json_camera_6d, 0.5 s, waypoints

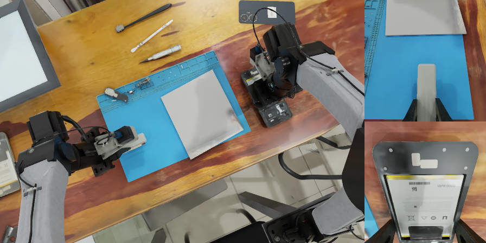R 231 -70 791, 1 19 98, 90 -42 7, 76. L -146 60 733, 59 -12 79, 41 90 -17, 24. Camera 790, 0 -17 -99
{"right": {"position": [0.231, -0.070, 0.791], "rotation": [-0.428, -0.886, 0.179, 0.904, -0.422, 0.072], "gripper": 0.076}, "left": {"position": [-0.146, 0.060, 0.733], "rotation": [0.691, -0.428, -0.582, 0.410, 0.896, -0.172], "gripper": 0.024}}

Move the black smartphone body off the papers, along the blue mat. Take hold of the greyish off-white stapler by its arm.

{"right": {"position": [0.230, -0.068, 0.801], "rotation": [-0.443, -0.881, 0.169, 0.897, -0.437, 0.073], "gripper": 0.066}, "left": {"position": [-0.146, 0.060, 0.733], "rotation": [0.691, -0.429, -0.582, 0.410, 0.896, -0.173], "gripper": 0.000}}
